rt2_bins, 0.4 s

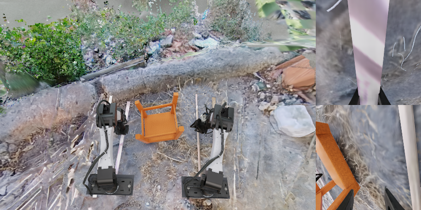R 434 -235 83, 18 55 -81, -33 -74 -58, 42. L 392 278 42, -5 0 -100, -3 -100 0, 21. Camera -126 -22 1330, 51 4 -86, 3 -100 -2

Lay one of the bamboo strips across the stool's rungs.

0 126 122 123 104 136 140 140 132 131 165 124 125 135 255
